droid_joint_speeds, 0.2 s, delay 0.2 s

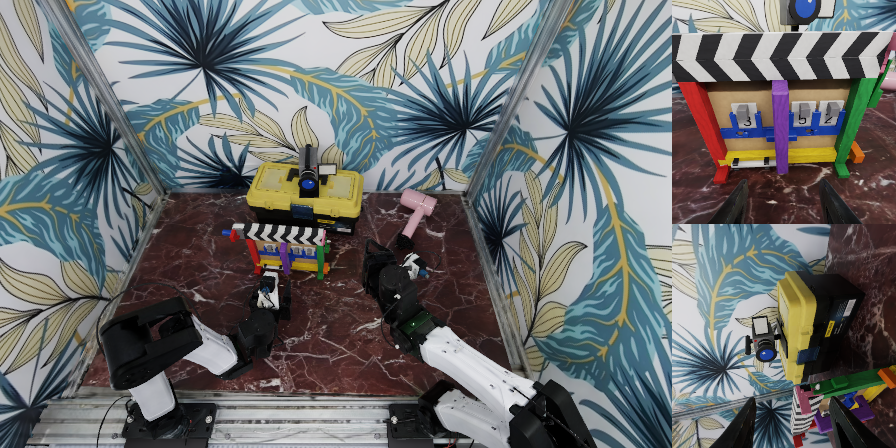R joints 34 60 29 19 21 97, 331 -155 234, 95 22 -21, -22 1 -98, 50. L joints -56 102 22 69 -49 -8, 304 77 117, 98 -12 -14, -12 -99 -1, 50. Camera -109 -63 898, 62 -1 -79, 0 -100 2

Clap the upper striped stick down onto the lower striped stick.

[0.00, 0.00, 0.00, 0.00, 0.00, 0.00, 0.45, 0.00, 0.03, 0.00, 0.06, 0.00, 0.00, 0.45]
